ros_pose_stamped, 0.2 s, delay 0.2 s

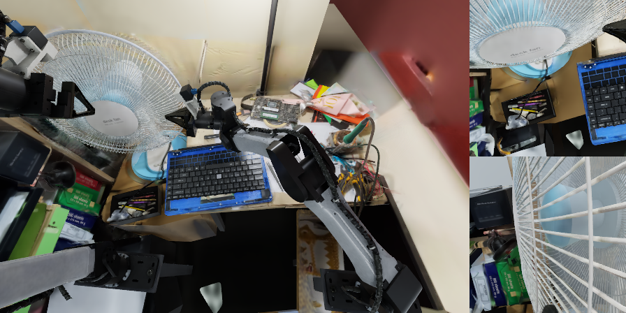R 420 243 125, 1 100 5, 99 0 -11, 0. L 271 354 311, 45 0 -89, 1 -100 1, 93. Camera 22 -11 588, 50 7 -86, 8 -100 -4
right_pose: {position: {x: 0.4196, y: 0.2429, z: 0.1255}, orientation: {x: -0.515, y: -0.457, z: -0.485, w: 0.539}}
right_gripper: {position: 0.0000}
left_pose: {position: {x: 0.2713, y: 0.3543, z: 0.3106}, orientation: {x: 0.973, y: 0.006, z: 0.231, w: 0.001}}
left_gripper: {position: 0.0932}

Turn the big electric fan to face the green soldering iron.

right_pose: {position: {x: 0.4453, y: 0.2332, z: 0.1168}, orientation: {x: -0.543, y: -0.426, z: -0.508, w: 0.516}}
